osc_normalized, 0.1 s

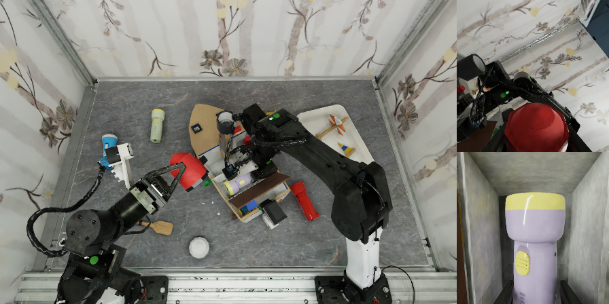R 313 -30 85, -16 26 -95, 86 52 0, 42. L 222 135 345, 62 -76 19, -47 -16 87, 56. Camera 2 36 858, 45 0 -89, 0 -100 0

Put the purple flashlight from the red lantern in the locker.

[0.010, 0.009, -0.011, 0.010, -0.011, -0.003, -0.04, 0.000, 0.000, 0.000, 0.000, 0.000, 0.000, 0.69]
